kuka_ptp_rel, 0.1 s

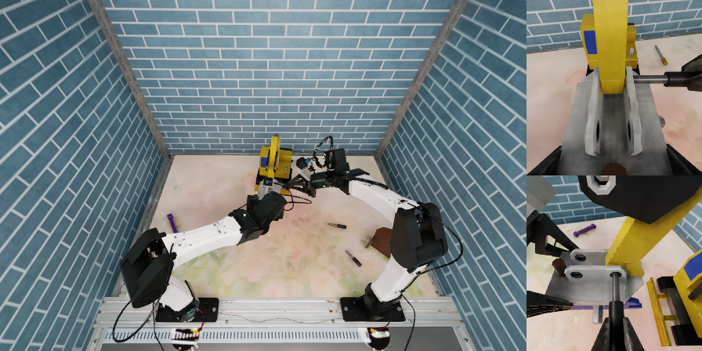R joints 18 99 74 -21 -53 -39, 373 -47 219, 16 89 -43, 98 -18 -1, 13. L joints -53 86 58 -13 -35 -27, 323 40 192, 83 -15 -53, -17 -99 0, 82. Camera -130 62 874, 64 -1 -77, 0 -100 1

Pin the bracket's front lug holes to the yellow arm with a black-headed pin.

R: PTP_REL {A1 0.10, A2 -0.02, A3 0.05, A4 0.01, A5 0.09, A6 0.12}
R: GRIP(0.0)
L: GRIP(70.4)
